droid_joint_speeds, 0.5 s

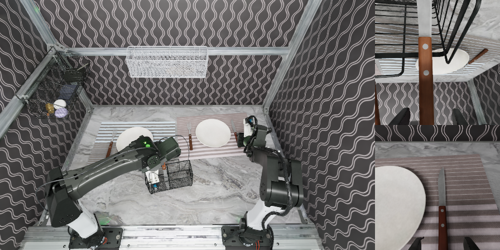R joints -10 97 47 15 -13 -7, 450 -355 94, 82 7 -56, 6 -100 -3, 41. L joints -56 95 87 -77 -36 109, 261 102 193, 52 30 -80, -34 93 13, 43. Camera -116 -58 888, 62 -1 -78, -1 -100 0

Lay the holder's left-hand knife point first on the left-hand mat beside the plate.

[0.00, -0.03, 0.00, 0.01, -0.01, 0.00, 0.54, 0.03, -0.01, -0.09, 0.10, 0.00, 0.04, 0.53]
